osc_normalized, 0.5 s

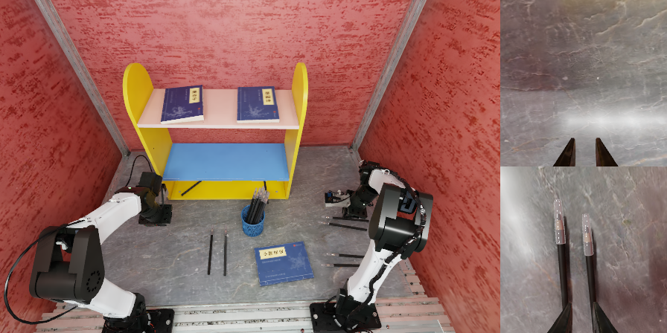R 324 -398 54, 4 16 -99, 97 -22 1, 19. L 309 283 74, 23 0 -97, 0 -100 0, 19. Camera -125 -22 855, 66 -2 -75, -3 -100 0

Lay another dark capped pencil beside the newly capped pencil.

[0.050, -0.081, -0.028, -0.008, 0.003, 0.058, 0.59, 0.000, 0.000, 0.000, 0.000, 0.000, 0.000, 0.58]
